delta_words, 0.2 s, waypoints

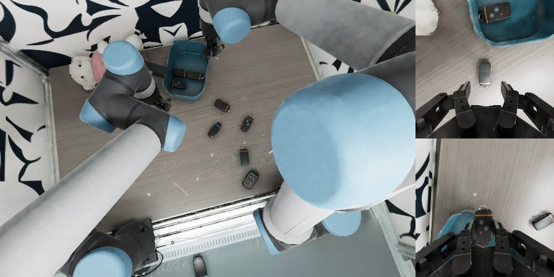R 14 623 465, 0 100 0, 46 0 -89, 30. L -183 656 252, 0 100 0, 95 0 -30, 54. Camera 744, 0 98 20, 100 0 0

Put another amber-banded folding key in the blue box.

R left 35 down 12 away 5 cw 24 close 30 L right 0 tipaway 0 open 1
